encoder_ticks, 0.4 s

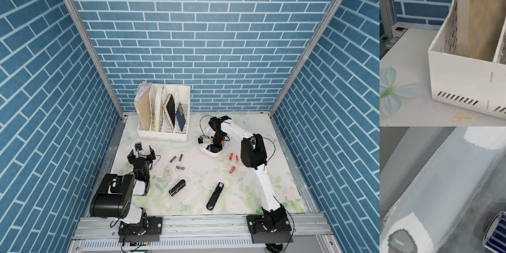R joints 23 146 125 -79 -17 -61, 392 -79 19, -27 21 -94, 95 -8 -29, 13. L joints -3 87 11 65 -18 -1, 356 341 126, 95 27 -18, 27 -96 -3, 91. Camera -111 85 895, 64 -2 -77, -2 -100 1
2315,3704,3473,1146,1850,1350,13,2016,3036,2174,2790,1842,2032,91

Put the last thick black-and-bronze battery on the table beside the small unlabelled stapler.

2296,3611,3549,1074,1854,1310,0,2016,3036,2174,2790,1842,2032,91
